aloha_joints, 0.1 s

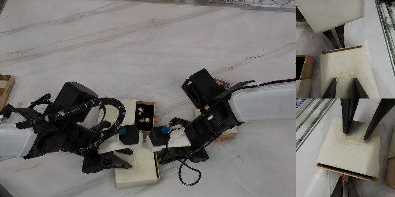R joints 39 105 50 -22 -44 -70, 175 -9 26, -31 64 -70, 91 42 -2, 10. L joints -34 74 23 -6 36 44, 159 77 50, 3 -73 -68, -100 -3 -1, 30. Camera -111 9 707, 55 4 -83, 8 -100 1
[-0.593, 1.296, 0.402, -0.112, 0.633, 0.772, 0.32, 0.685, 1.831, 0.880, -0.385, -0.768, -1.214, 0.11]

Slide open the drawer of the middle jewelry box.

[-0.594, 1.313, 0.390, -0.129, 0.611, 0.773, 0.32, 0.602, 1.798, 0.834, -0.448, -0.769, -1.325, 0.07]
